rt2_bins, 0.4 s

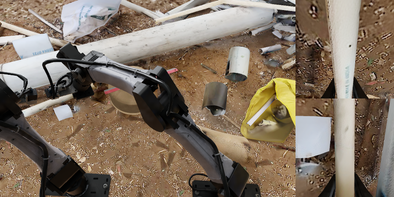R 320 301 26, 14 49 -86, 79 47 39, 27. L 201 494 31, -3 -1 -100, -85 -53 3, 25. Camera -125 2 699, 54 3 -84, 6 -100 0

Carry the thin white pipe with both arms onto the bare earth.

0 121 113 170 128 128 128 241 127 117 170 129 127 128 244
